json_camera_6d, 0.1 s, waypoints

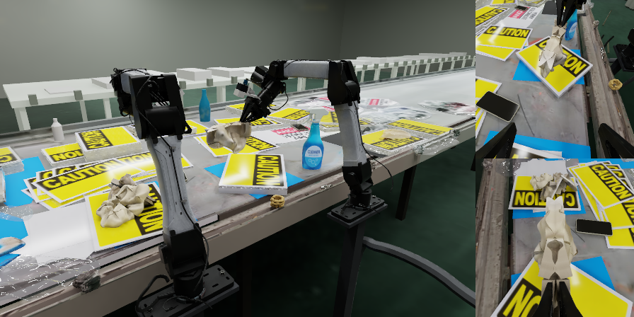R 19 -134 1144, -67 74 -4, -46 -37 81, 9. L -181 -97 986, 64 30 71, 66 26 -71, 90. Camera 534, 0 -93 -36
{"right": {"position": [0.019, -0.134, 1.144], "rotation": [-0.582, -0.563, -0.587, -0.455, -0.373, 0.809], "gripper": 0.009}, "left": {"position": [-0.181, -0.097, 0.986], "rotation": [0.392, -0.919, 0.033, 0.659, 0.256, -0.708], "gripper": 0.090}}

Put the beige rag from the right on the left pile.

{"right": {"position": [0.014, -0.132, 1.128], "rotation": [-0.512, -0.599, -0.615, -0.531, -0.341, 0.775], "gripper": 0.000}, "left": {"position": [-0.166, -0.113, 0.988], "rotation": [0.397, -0.918, -0.015, 0.649, 0.293, -0.702], "gripper": 0.091}}
